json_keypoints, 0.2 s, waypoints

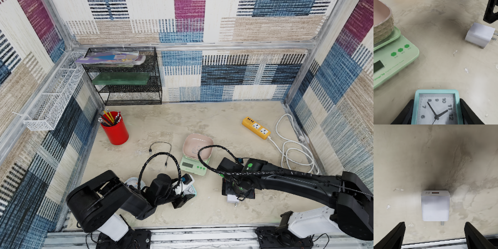R 158 -136 78, 18 -3 -98, -15 -99 0, 76. L 187 54 31, 37 -76 -54, -90 -44 0, 55. Camera -140 62 875, 64 -1 -77, -3 -100 -1
{"right": {"points": [136.7, -132.7, 196.3, 165.6, -88.4, 78.4, 151.1, -183.5, 78.3]}, "left": {"points": [142.4, 144.8, 95.4, 152.7, 37.4, 30.9, 220.3, 70.4, 30.6]}}

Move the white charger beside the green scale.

{"right": {"points": [138.0, -133.6, 157.0, 167.6, -90.6, 38.8, 152.4, -185.2, 39.4]}, "left": {"points": [138.1, 158.7, 149.7, 165.8, 56.7, 85.3, 217.5, 88.5, 85.8]}}
